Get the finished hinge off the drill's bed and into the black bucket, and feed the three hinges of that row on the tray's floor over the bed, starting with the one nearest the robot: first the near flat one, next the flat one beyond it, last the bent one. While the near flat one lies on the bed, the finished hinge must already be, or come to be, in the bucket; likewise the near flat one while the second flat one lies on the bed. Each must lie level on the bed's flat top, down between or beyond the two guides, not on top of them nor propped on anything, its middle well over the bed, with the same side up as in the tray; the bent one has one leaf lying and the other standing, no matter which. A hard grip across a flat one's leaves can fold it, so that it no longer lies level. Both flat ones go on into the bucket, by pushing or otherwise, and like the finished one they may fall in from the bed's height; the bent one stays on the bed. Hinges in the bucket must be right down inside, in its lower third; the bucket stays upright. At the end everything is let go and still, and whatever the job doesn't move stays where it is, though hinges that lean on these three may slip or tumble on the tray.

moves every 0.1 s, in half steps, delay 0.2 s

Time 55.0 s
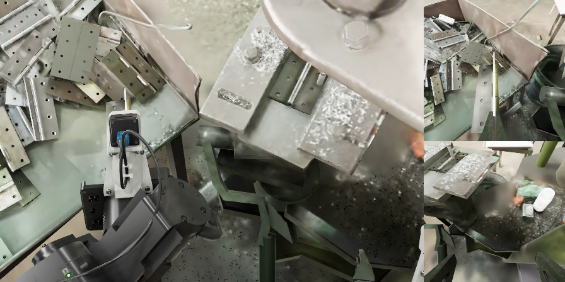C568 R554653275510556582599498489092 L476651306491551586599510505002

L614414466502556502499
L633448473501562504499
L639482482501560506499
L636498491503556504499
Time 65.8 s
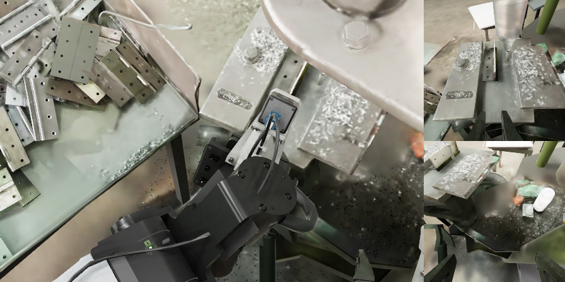C568 R554653275510556582599498489092 L517647311537547580589507455019

done
